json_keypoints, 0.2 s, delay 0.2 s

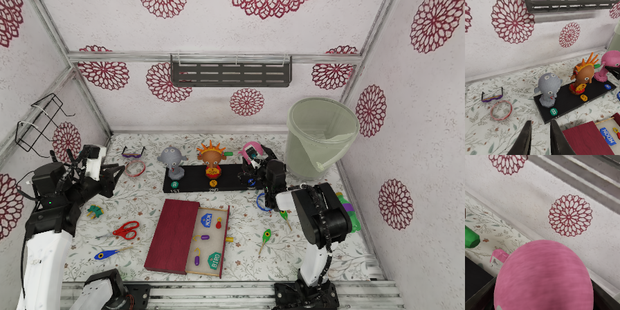R 475 -154 165, 93 34 -10, 35 -82 45, 83. L 297 285 306, 86 -37 -34, -39 -92 1, 18. Camera -134 -58 887, 64 -1 -77, -1 -100 1
{"right": {"points": [363.5, -195.7, 177.4, 457.2, -112.0, 141.5, 493.7, -196.8, 188.3]}, "left": {"points": [193.5, 329.9, 346.8, 289.7, 267.6, 306.3, 304.7, 302.7, 306.0]}}

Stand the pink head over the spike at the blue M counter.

{"right": {"points": [363.8, -194.9, 164.8, 459.9, -115.5, 133.7, 491.9, -191.1, 174.7]}, "left": {"points": [193.5, 329.9, 346.8, 289.7, 267.5, 306.3, 304.8, 302.8, 306.0]}}
